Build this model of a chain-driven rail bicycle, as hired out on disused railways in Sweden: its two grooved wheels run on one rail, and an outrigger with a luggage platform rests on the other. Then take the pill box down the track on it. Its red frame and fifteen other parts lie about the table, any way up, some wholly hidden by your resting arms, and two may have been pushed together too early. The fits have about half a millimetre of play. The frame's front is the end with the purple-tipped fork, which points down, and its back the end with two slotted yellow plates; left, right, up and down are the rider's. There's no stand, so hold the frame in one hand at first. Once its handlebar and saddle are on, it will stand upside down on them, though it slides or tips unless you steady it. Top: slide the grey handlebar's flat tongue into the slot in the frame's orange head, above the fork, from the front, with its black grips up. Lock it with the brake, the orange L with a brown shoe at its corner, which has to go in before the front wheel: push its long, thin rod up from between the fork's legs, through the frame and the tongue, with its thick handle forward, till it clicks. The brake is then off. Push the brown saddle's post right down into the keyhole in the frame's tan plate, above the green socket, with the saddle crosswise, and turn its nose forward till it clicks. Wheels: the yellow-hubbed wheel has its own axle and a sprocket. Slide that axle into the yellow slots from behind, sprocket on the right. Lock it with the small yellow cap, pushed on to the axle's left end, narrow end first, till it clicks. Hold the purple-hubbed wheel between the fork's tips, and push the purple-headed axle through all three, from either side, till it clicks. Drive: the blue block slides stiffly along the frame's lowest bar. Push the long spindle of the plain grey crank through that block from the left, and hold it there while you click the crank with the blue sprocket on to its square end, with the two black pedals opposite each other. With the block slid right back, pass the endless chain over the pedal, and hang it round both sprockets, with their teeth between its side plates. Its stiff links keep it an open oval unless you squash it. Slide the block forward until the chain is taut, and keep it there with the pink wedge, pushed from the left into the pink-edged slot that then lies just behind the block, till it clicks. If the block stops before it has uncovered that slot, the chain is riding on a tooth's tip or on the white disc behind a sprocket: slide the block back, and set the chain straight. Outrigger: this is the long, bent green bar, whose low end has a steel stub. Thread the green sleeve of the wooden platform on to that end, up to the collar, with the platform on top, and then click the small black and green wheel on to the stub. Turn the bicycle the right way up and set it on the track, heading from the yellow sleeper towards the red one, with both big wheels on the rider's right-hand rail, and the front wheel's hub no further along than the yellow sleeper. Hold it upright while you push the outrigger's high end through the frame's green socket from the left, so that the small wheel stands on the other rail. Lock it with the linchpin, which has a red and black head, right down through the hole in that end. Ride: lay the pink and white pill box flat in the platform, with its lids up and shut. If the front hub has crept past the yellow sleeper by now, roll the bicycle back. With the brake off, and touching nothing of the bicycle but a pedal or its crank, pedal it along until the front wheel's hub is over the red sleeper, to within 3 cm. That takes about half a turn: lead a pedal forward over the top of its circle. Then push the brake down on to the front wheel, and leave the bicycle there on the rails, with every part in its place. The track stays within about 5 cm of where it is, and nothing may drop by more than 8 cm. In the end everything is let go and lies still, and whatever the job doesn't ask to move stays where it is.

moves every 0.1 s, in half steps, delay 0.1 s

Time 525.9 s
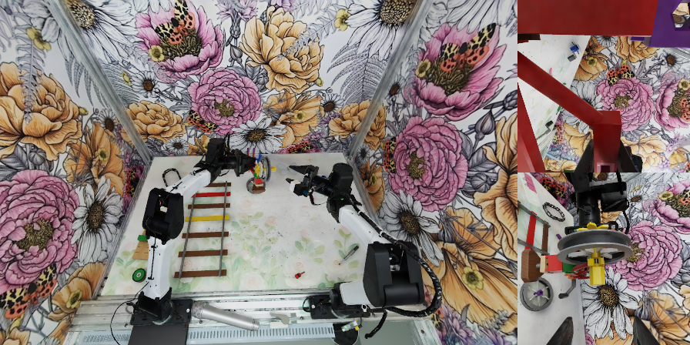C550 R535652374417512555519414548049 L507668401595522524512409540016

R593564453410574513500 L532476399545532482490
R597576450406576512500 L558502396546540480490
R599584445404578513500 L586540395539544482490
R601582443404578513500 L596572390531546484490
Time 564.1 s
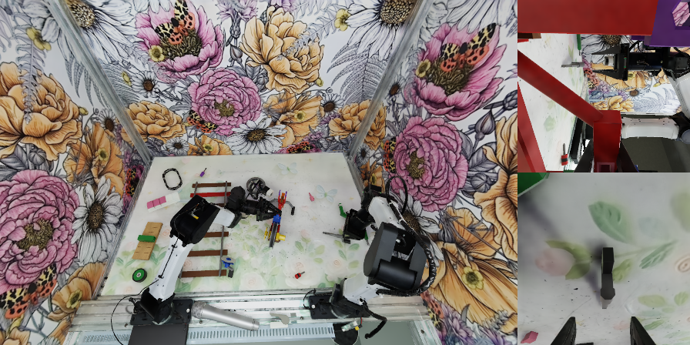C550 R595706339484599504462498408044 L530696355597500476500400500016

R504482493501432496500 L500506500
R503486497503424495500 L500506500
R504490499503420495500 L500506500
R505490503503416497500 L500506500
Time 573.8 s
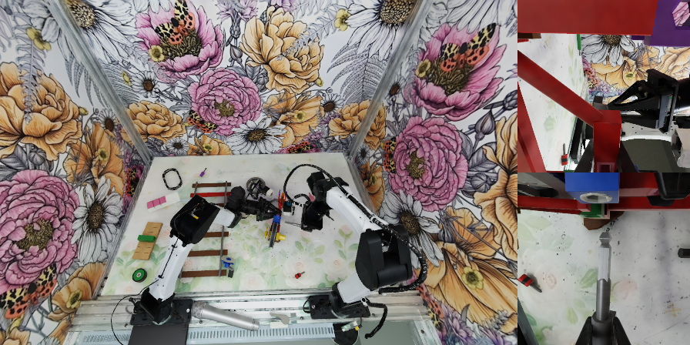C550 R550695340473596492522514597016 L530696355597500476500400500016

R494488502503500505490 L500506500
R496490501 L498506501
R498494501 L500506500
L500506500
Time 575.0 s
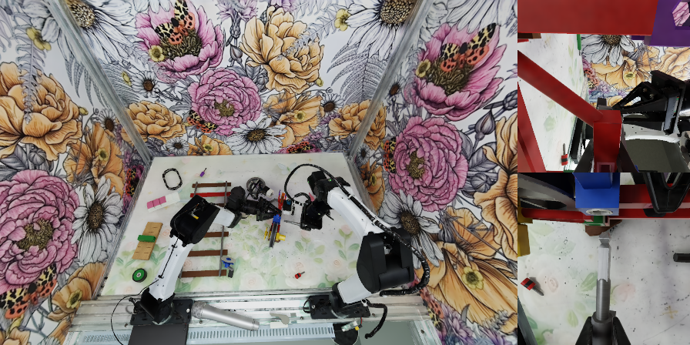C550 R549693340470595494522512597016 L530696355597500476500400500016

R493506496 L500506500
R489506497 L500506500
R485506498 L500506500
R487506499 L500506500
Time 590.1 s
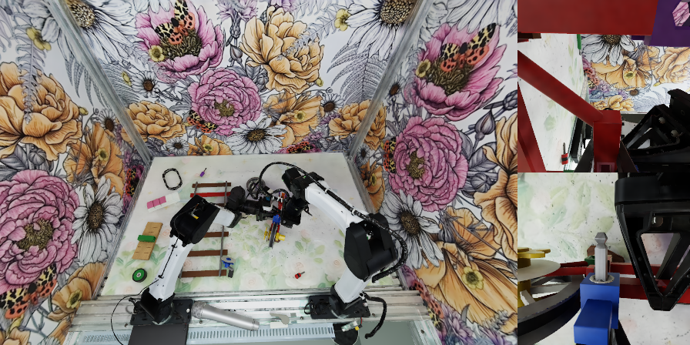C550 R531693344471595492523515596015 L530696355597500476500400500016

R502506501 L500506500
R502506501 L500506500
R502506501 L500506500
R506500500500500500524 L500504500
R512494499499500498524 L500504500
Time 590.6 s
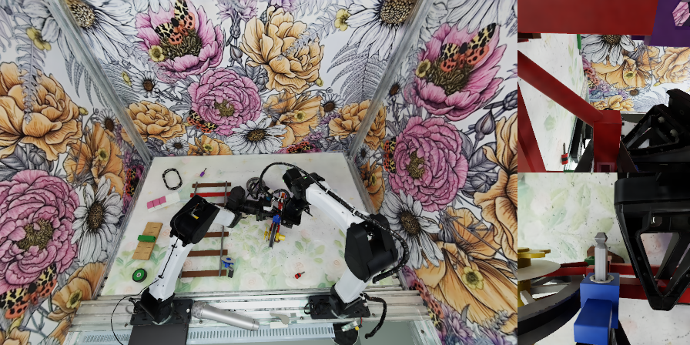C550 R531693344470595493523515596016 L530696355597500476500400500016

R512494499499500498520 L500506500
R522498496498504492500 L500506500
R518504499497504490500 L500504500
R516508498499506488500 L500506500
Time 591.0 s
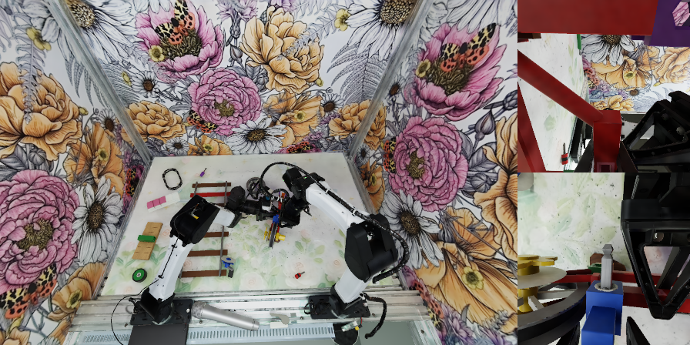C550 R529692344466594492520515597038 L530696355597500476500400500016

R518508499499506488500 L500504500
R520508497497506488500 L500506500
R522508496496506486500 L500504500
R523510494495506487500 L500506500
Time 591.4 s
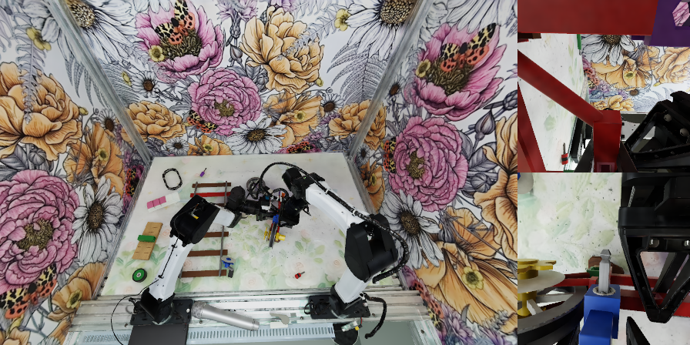C550 R528692345465593493520514597038 L530696355597500476500400500016

R523510494496506486500 L500506500
R523508494496506486500 L500504500
R528500495496506486500 L500506500
R528490497496506486500 L500504500
R531466500497506490500 L500504500
R533444506500504492500 L500504500
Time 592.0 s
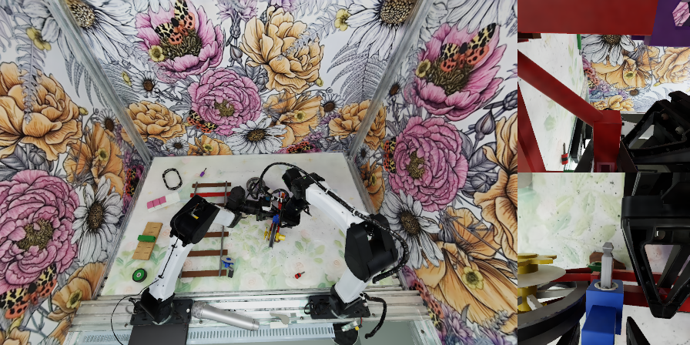C550 R529692344467594492520515597038 L530696355597500476500400500016

R531426515500506494500 L500504500
R531422515500510492500 L500504500
R526448506498506492500 L499496498499500502532
R522478498496504491500 L499486496499500502532
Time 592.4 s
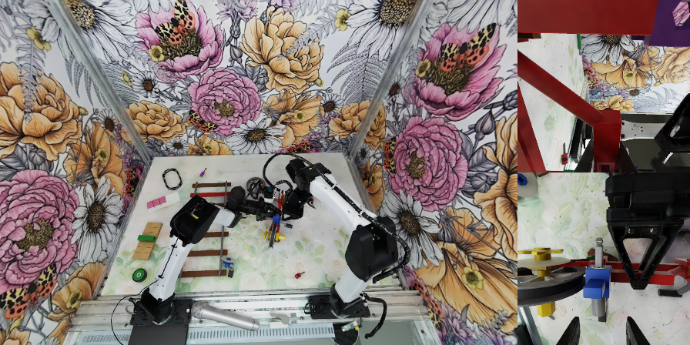C550 R531681347467594495523513596038 L530696355597501476501400501019

R521500493494504491500 L498484499500500500525
R518502499496504491500 L499462496514502492500
R517502504498504492500 L499468498516502490500
R516502504498504494500 L502476499518502489500
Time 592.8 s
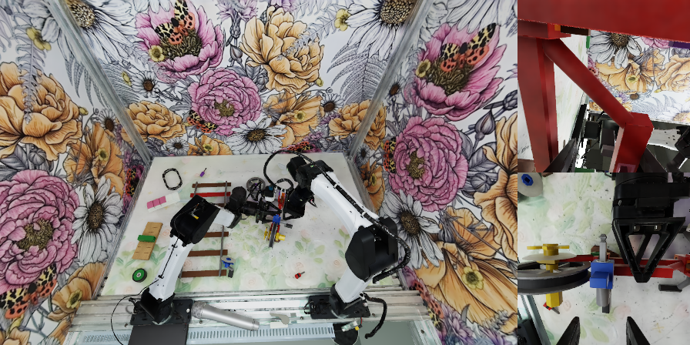C550 R532680345468594493523515596038 L530700355597504476506401509047

R512500505 L502476499518502489500
R508500506 L502476499518502491500
R503500503 L502476499518502491500
L502476499518502491500
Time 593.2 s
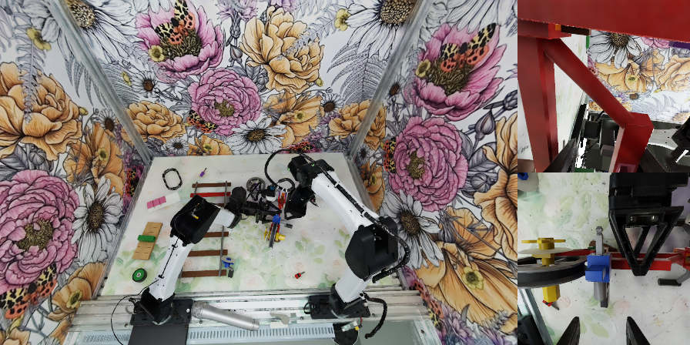C550 R534680346470595493525515596038 L530700355597503476506401510047

L500476500518502491500
L500476500518502491500
L492476502518502491500
L480476503516502492500
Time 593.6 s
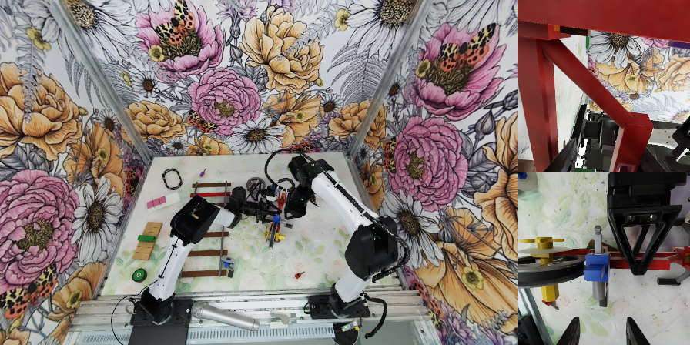C550 R534680346470595493525514596038 L530700355597503476505401509047

L459478511514502492500
L438478514513502493500
L422478516513502493500
L413476516511502495500
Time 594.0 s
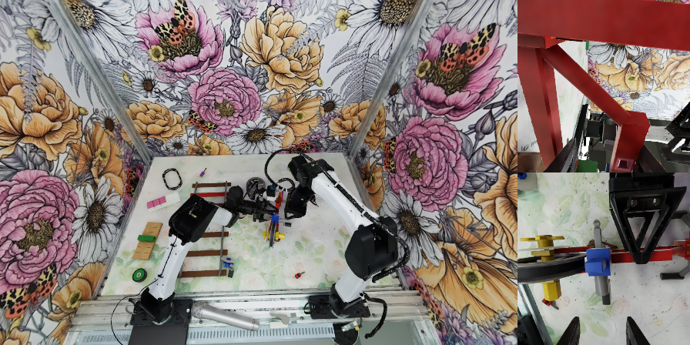C550 R534680346470595493525514596038 L526700357597503477504400506047

L403470523507498496500
L397462533507494496500
L424462526507494496500
L454462514507496496500
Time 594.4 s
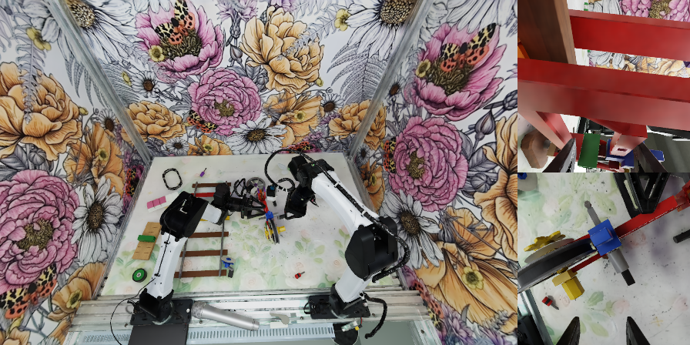C550 R534680346470595493525514596038 L512700362598502481503400506048

L485458498509502496500
L501454487513506495500
L505452486515506494500
L503452487515506494500
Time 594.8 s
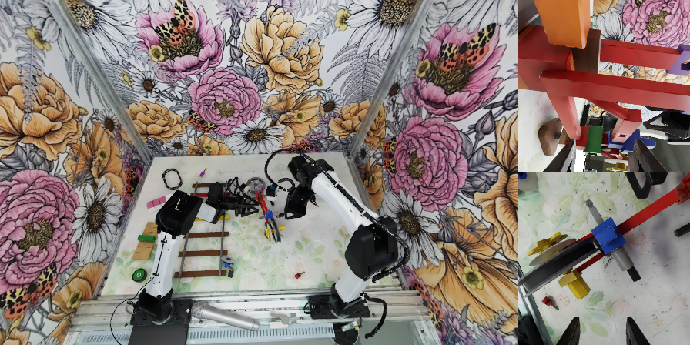C550 R534680346470595493525514596038 L507701365599503485504400509048

L503452489515506494500
L502460493513504495500
L499476498510502497500
L500494500
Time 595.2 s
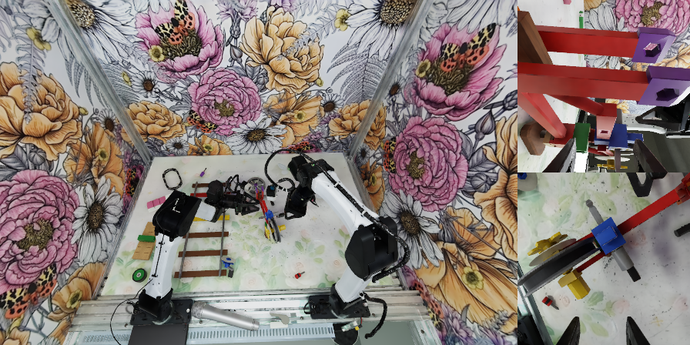C550 R534680346470595493525514596038 L508695364598501482502400503048

hold
L500506500
L500506500
L500504500
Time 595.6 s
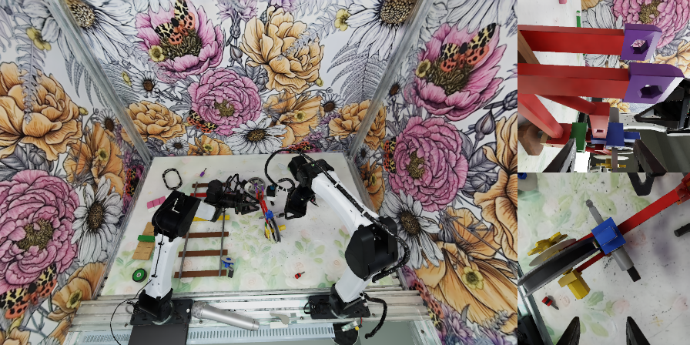C550 R534680346470595493525514596038 L508694364598501482502400502048

hold
hold
hold
L459486531500488500500
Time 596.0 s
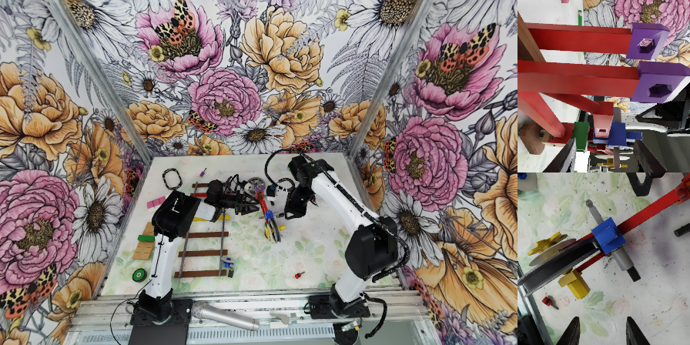C550 R534680346470595493525514596038 L508695364598502482502400502048

L417472563500476500500
L386458585502468499500
L367454601502462499500
L394464577500470500500
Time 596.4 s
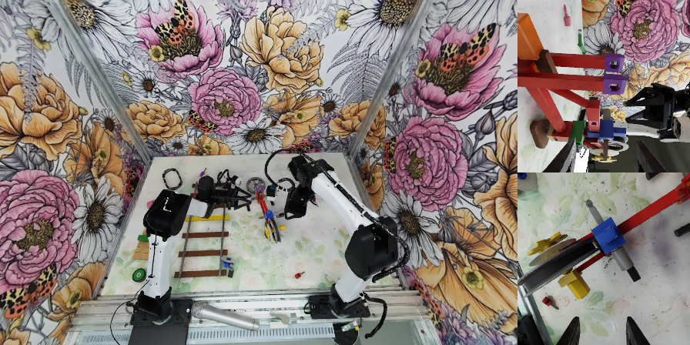C550 R534680346470595493525514596038 L496691372600502494502400502048

L426476556498480501500
L465486532500490500500
L488490518
L497490511
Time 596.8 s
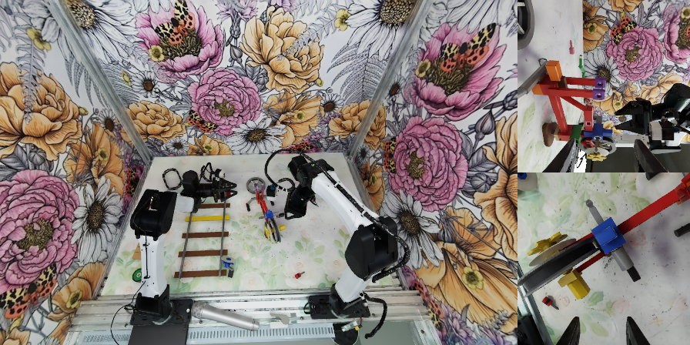C550 R534680346470595493525514596038 L483688380600502506502400504048

L497490511
L497490511
L497490511
L498490509
L500494506
L499498504
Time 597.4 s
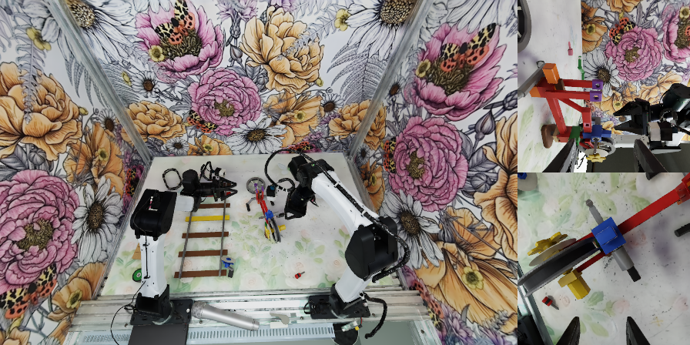C550 R534680346470595493525515596038 L484687381600502506501400502048

hold
hold
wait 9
R487478522499516496505
R474456542498532492505
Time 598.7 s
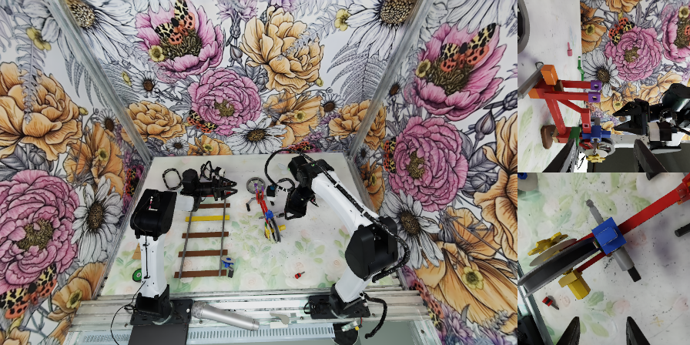C550 R534680346470595493526515596039 L484686382600501506501400502048

R448446561496554491509
R432456563493568487507
R411494529480574489511
R396524504475580492508
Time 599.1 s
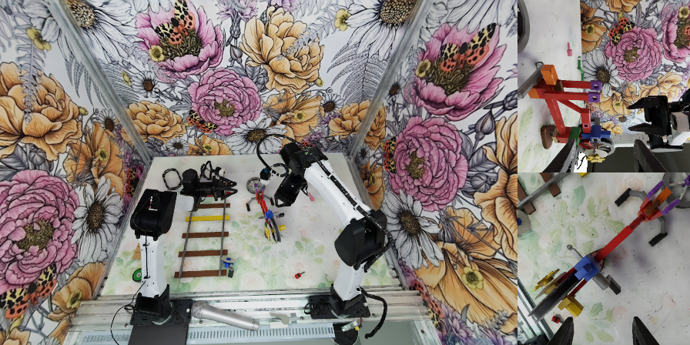C550 R525671356469595501547515587050 L484686382600501506501400502048

R384548476472580495511
R374554469475580498508
R373560463477578500510
R373566458477576500507
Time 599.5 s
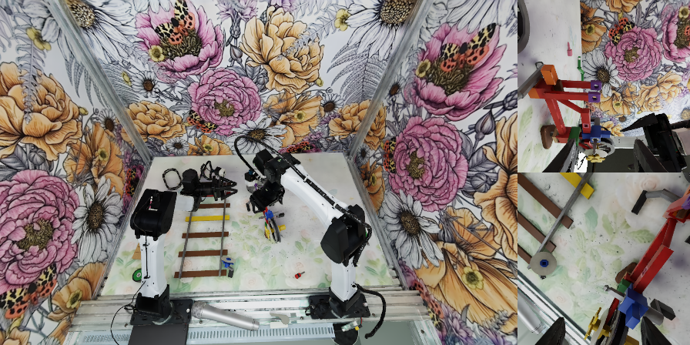C550 R506677349470595496572525564064 L484686382600501506501400502048

R384572452477576498510
R393572447476574496507
R415580435475572490505
R428586430474570486500
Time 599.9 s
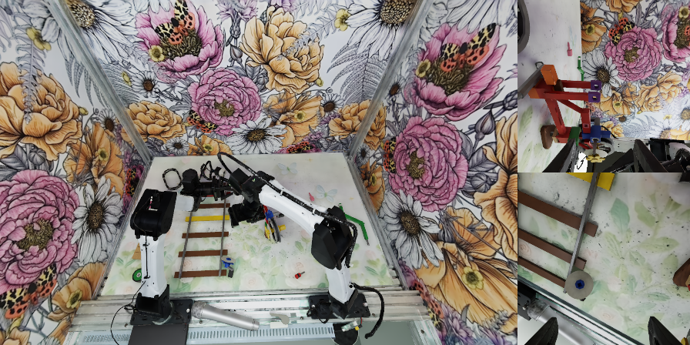C550 R489687337471595491589530534075 L484686382600501506501400502048

R444594421474570480500
R452596417475568475500
R463578435482558478500
R471560454487546483500
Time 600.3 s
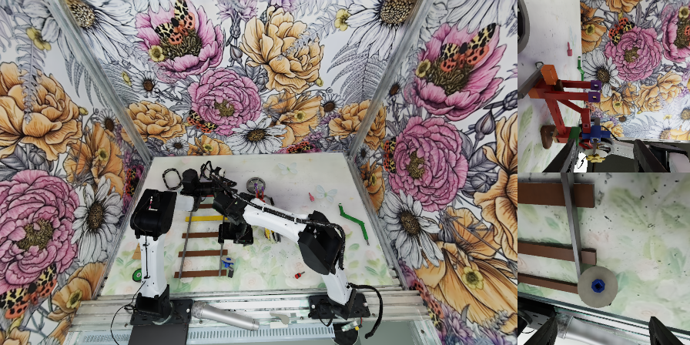C550 R481700322478596484597523502076 L484686382600501506501400502048

R483536484496532491500
R489522499500520494500
R493516506503512497500
R493514506503506497500
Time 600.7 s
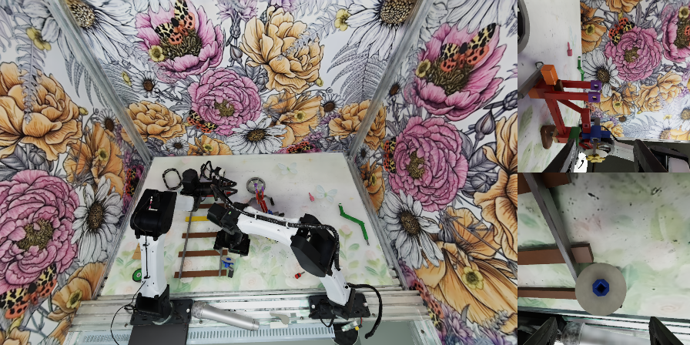C550 R479705318480596482597518486076 L484686382600501506501400502048

R495514503
R495512503
R497512503
R496508501
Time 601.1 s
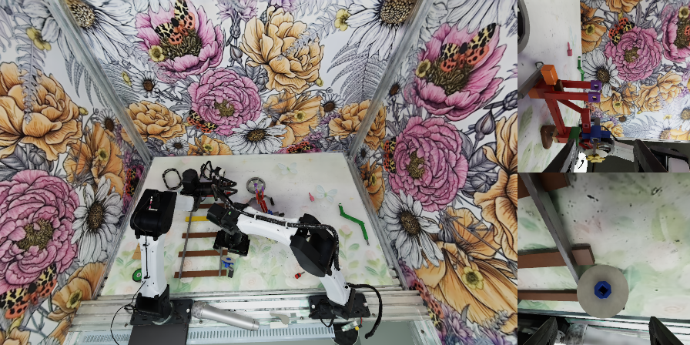C550 R479706318479596482597518484076 L484686382600501506501400502048

R497504503
hold
R499498504
R499496502
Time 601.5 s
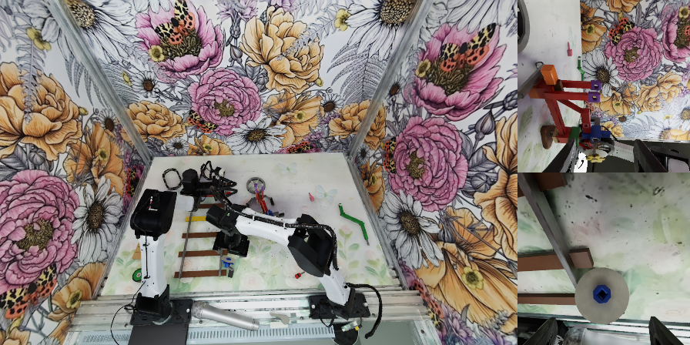C550 R479707318481597483597517484076 L484686382600501506501400502048

R499496502
R498496501
R498496501
R498496501
R498496501
R498496501
R498496501
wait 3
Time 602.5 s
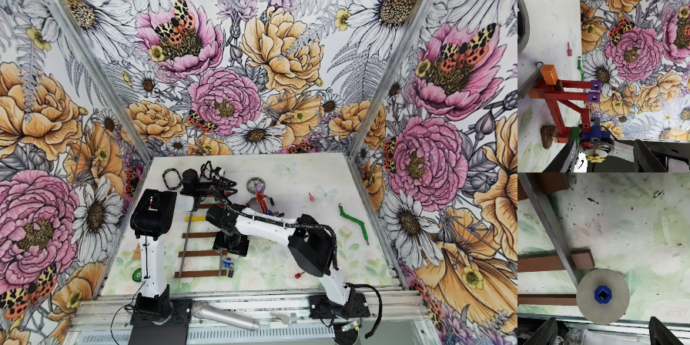C550 R479707318480597484597517484076 L484686382600501506501400502048

hold
R499508496
R497516495502498499500
R494530491
R495540489
R501548489501500498500
R504550493
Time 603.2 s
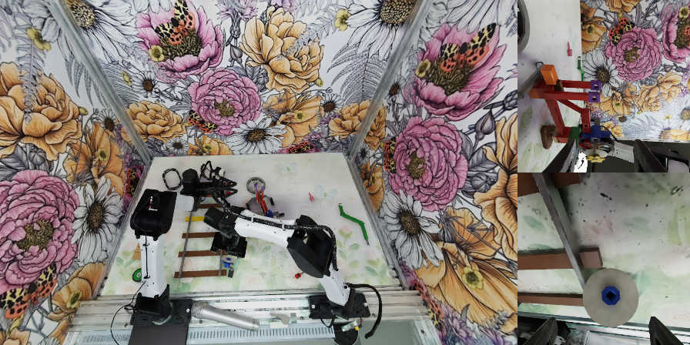C550 R476708317479597485597519486076 L484686382600501506501400502048

R505544495
R501538498
R503538495
R505538495
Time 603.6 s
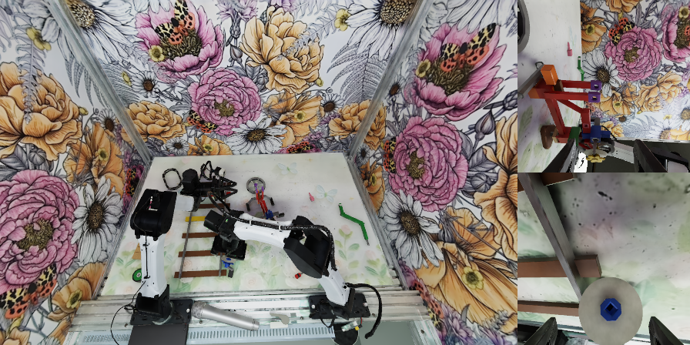C550 R476712317478597486597520486076 L484686382600501506501400502048

R506540492
R509534494
R511528495
R511524495498500494494
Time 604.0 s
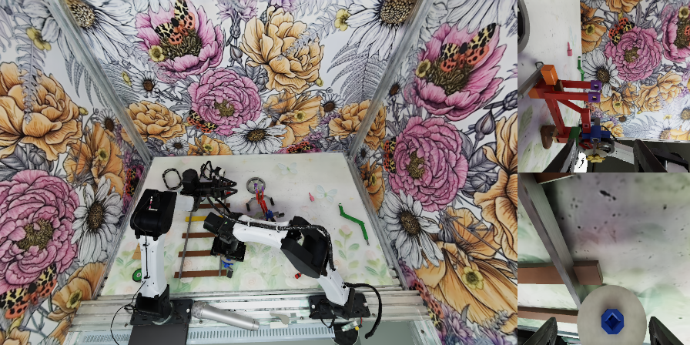C550 R475714316478597486597520486076 L484686382600501506501400502048

R511522495497500495494
R513522495
R511518495
R508512498
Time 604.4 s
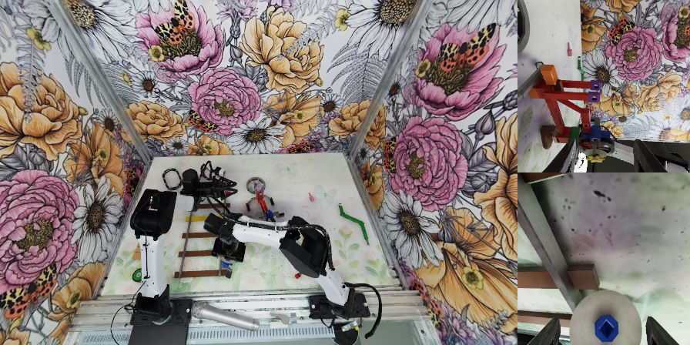C550 R476716316480597485597518486071 L484686382600501506501400502048

R502504499
R500500500500500500460
R502500499500500500460
R502498499500500500460
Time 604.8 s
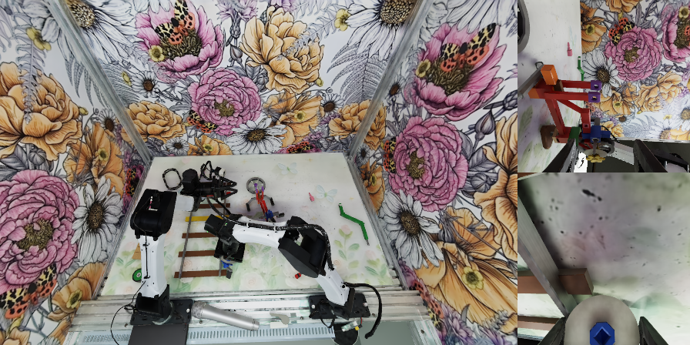C550 R476717316480597485597517486058 L484686382600501506501400502048

R502498499500500500460
R500498500500500500460
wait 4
R502490499
R502480499
R501460502501502502490
R499440504499504504490
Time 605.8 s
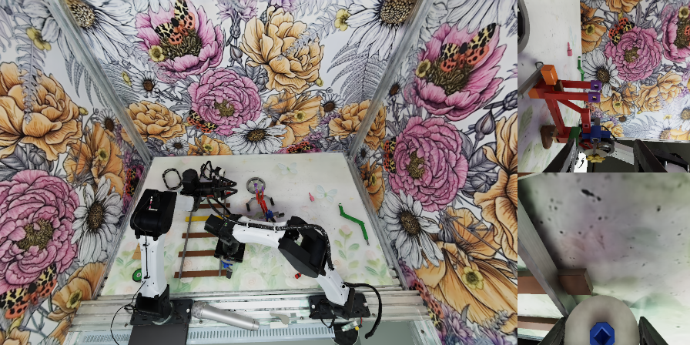C550 R476717316481597485597517486058 L484686382600501506501400502048

R494420518495510512490
R486404533493518522490
R483388554487530537490 L487486489496494501500
R483378570481540546490 L474474478494488502500
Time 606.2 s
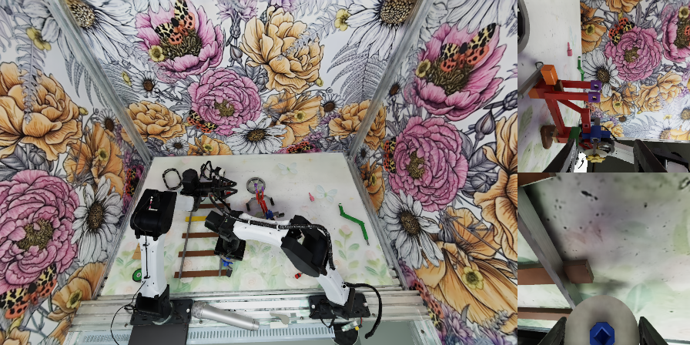C550 R477712317479596483597518481058 L484686382600501506501400502048

R484366581475546556490 L451444447491478506494
R482360583475546562490 L433404424494468508494
R488352582474542567490 L432382404503466512493
R498348579474538569490 L439390392505468513500
